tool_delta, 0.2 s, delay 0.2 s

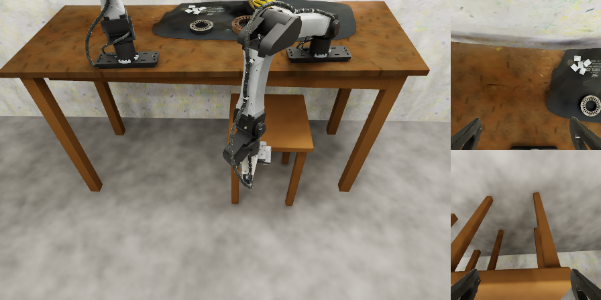R 67 800 665, 2 96 26, -99 -1 13, 93. L -379 227 1146, 1 89 46, 100 -3 4, 93. Camera 539, -2 75 67, 100 2 0

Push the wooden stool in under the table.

R503501497500502500499 L500500500500500500501
